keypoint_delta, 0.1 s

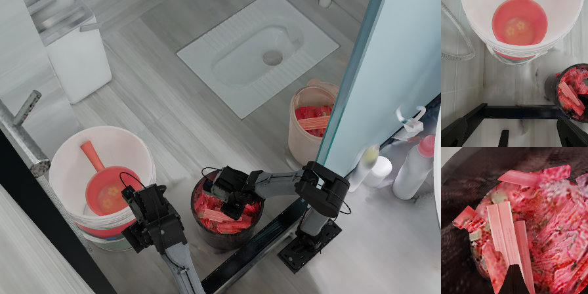R 21 1670 653, -33 94 6, 42 9 90, 1. L -191 1367 493, -33 87 36, 75 0 67, 92. Camera 1874, 0 89 47, 100 0 0

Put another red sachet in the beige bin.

R494488504488496503492497511 L500500500500500500500499500
